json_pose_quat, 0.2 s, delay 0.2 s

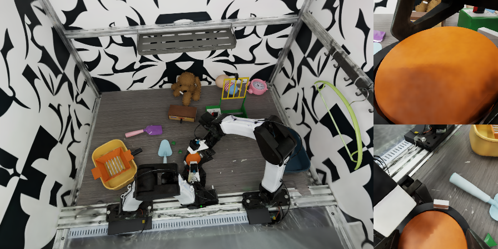R 184 6 109, -45 68 -57, 83 56 1, 70. L 168 8 37, 96 -5 -26, -5 -100 0, 62. Camera -181 50 940, 56 -3 -83, -8 -100 -2
{"right": {"position": [0.184, 0.006, 0.109], "rotation": [0.406, -0.415, -0.783, -0.222], "gripper": 0.070}, "left": {"position": [0.168, 0.008, 0.037], "rotation": [0.017, 0.794, -0.021, 0.607], "gripper": 0.062}}

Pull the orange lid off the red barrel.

{"right": {"position": [0.183, 0.006, 0.109], "rotation": [0.406, -0.415, -0.783, -0.221], "gripper": 0.058}, "left": {"gripper": 0.021}}
